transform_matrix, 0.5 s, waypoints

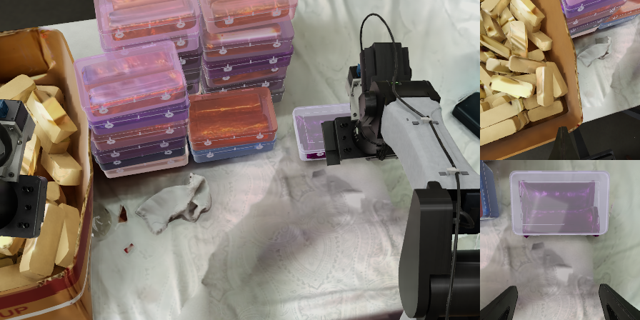R 385 -274 120, 34 -4 -94, -11 -99 1, 84. L 290 210 298, 43 -15 -89, -32 -95 0, 0. Camera -95 32 929, 52 -12 -84, -22 -98 0
right matrix: 0.932 -0.111 0.345 0.385 -0.102 -0.994 -0.043 -0.274 0.347 0.005 -0.938 0.120; gripper: 0.084
left matrix: 0.847 -0.315 0.427 0.290 -0.279 -0.949 -0.146 0.210 0.452 0.004 -0.892 0.298; gripper: 0.000

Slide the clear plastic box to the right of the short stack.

right matrix: 0.930 -0.098 0.354 0.385 -0.094 -0.995 -0.028 -0.274 0.355 -0.007 -0.935 0.123
